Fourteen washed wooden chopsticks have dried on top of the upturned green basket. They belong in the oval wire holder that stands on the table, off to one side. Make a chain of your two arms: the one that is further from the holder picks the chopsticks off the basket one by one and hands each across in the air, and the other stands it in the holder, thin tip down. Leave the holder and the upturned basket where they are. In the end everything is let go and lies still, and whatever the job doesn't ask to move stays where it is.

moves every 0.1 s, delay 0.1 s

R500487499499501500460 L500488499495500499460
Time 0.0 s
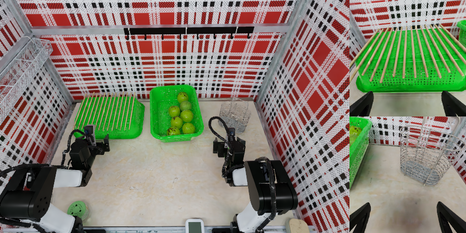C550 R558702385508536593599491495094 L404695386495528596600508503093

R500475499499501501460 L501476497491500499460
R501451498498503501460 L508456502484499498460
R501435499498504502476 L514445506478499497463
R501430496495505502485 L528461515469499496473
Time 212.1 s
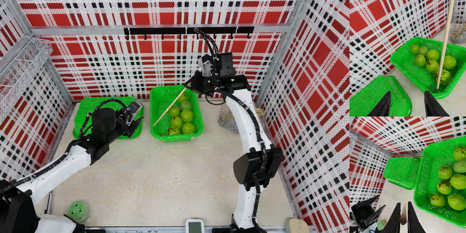C550 R510635405433551554572563529008 L457657386544533584577535446045

R579478499517508478493 L463486499494490497500
R579478499517508478493 L464482499495491497500
R579480500518507478493 L467481498496491496500
R579482501518507478493 L470482497496492496500
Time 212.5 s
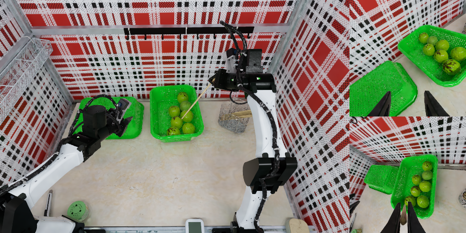C550 R535629406449552568584545529008 L445658387534541585582531452045

R578485503517507478493 L475484496497494496500
R576489505517507478493 L478483497498495497500
R567493508516506480493 L483483496499496497500
R559495508514505481493 L486481496500497497500
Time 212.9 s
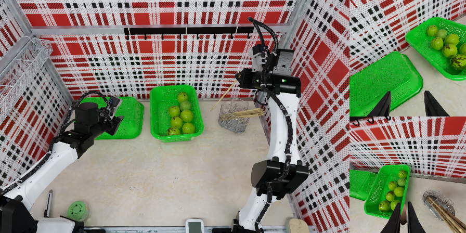C550 R560625407465548580593525526008 L436659388527547584586527457045

R544493508513504485493 L489481496501498496500
R533490506511502487493 L491480497502498496500
R519492504508501491493 L495480497503499496500
R511491502506500493493 L498479497504500497500
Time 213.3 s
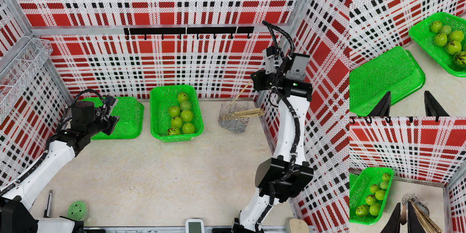C550 R574625409474544586597511524008 L433660387524551583588525459045

R506493501504500495493 L500478498505500497500
R505495500503500497493 L500478498505500497500
R505496500502501497493 L500477498506500497500
R505496500502501498493 L500478499506500497500
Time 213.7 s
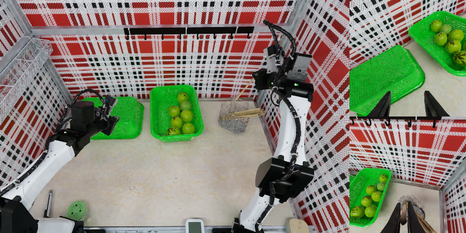C550 R575624410475542587597507524008 L432660387524551582588525459045

R504497499 L500480499505500497500
R504497499 L500486500504500498500
R502498499 L500494501
hold
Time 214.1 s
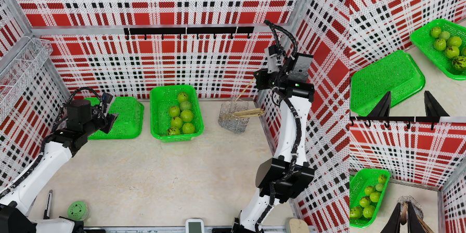C550 R576624410476541588597506524008 L432654387525547585588524460045

hold
hold
hold
hold
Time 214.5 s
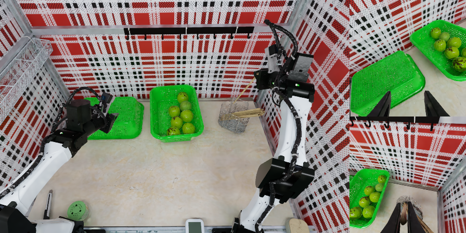C550 R576623410476541588597505524008 L432654387525546585588524460045

L500502500
L500503500
L500503500
L500503500
R499512505498500501493 L500503500
R499524509497499502493 L500503500
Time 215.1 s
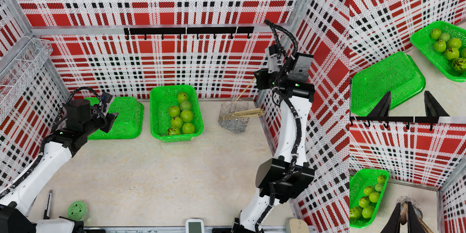C550 R576624410476541588597505524008 L433653387526546585588524460045

R499542517495499504493 L500503500
R499554522494499505493 L500503500
R498556526494499506493 L500503500
R498557529495498507493 L500503500
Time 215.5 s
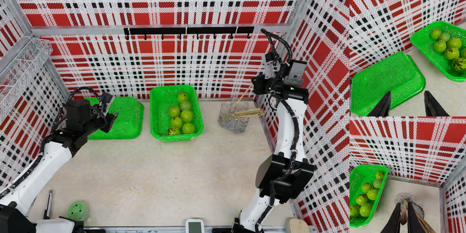C550 R577635412476545586597509523008 L433653387526546585588524460045

R497553529495498507493 L500503500
R495551526495498507493 L500503500
R494543522496497507493 L500503500
R493537518497497506493 L500503500
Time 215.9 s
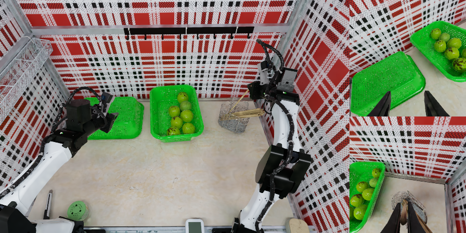C550 R578648418474547584597513522008 L433653387526546585588524460045

R494530514496498505523 L500502500
R494525510496498505523
R494521508496498504518
R494519507496498504500
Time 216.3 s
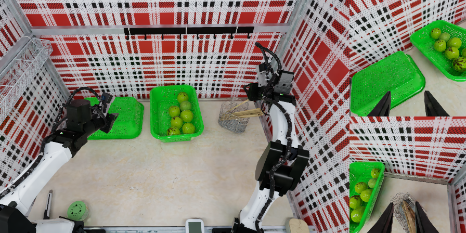C550 R578652421473547584596515523029 L432654387526546585588524460045

R493519506496498504500
R493520506496498504500
R496504503496498503500
R499484498497499502500
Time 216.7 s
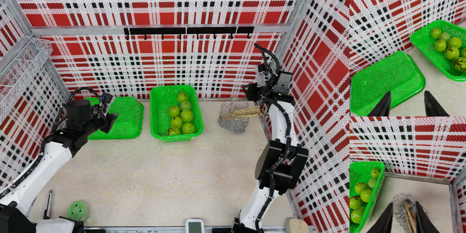C550 R577655422471548583596517523029 L433654387525546585588524460045

R497471477500502499531
R493463457503506496531
R488471436503509494516
R486468429505512491500
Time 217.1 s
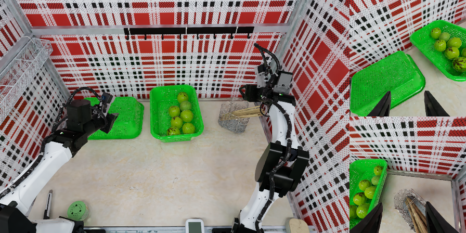C550 R575653416472550582596518521060 L433654387525546585588524460045

R487468430508513489500
R490472434508514488500
R494479441507514489500
R497483448506514490500
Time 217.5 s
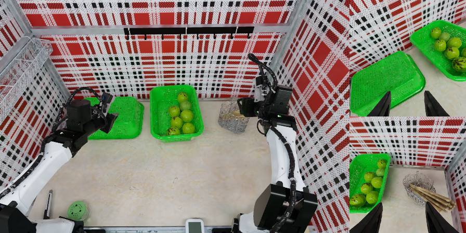C550 R568646392484548586599509513060 L433654387525546585588524460045

R501487460504513492500
R503490470503511494500
R506494482501509496500
R507499489499507497500
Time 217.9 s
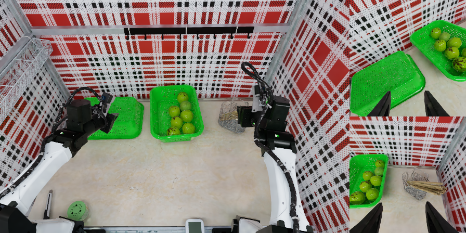C550 R565642381494544590600502506060 L433654387525546585588524460045

R507501493499505498500
R506500493499504499500
R505500493499503499500
R504498493500503499500
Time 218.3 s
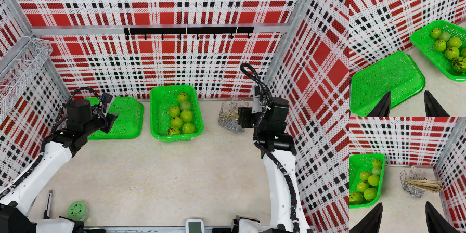C550 R566642380497545589600501503060 L433654387525546585588524460045

R504498494
R503498495
R502499498
hold
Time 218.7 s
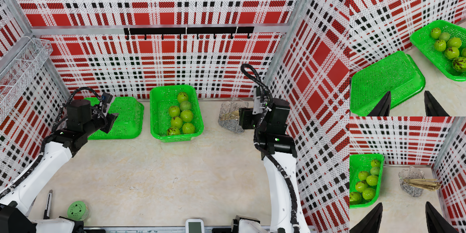C550 R566642378499544590600500501060 L433654387525546585588524460045

hold
hold
hold
hold
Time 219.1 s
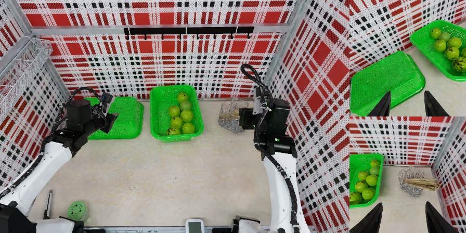C550 R566642378499544590600500501060 L433654387525546585588524460045

hold
hold
hold
hold
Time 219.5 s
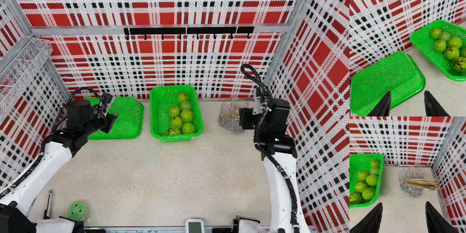C550 R566642378499544590600500501060 L433654387525546585588524460045

hold
hold
hold
hold
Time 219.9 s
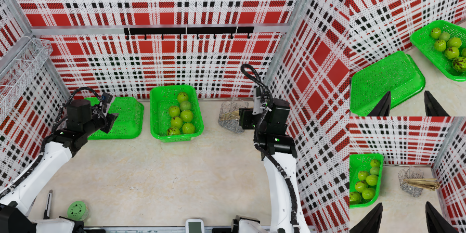C550 R566642378499544590600500501060 L433654387525546585588524460045

done
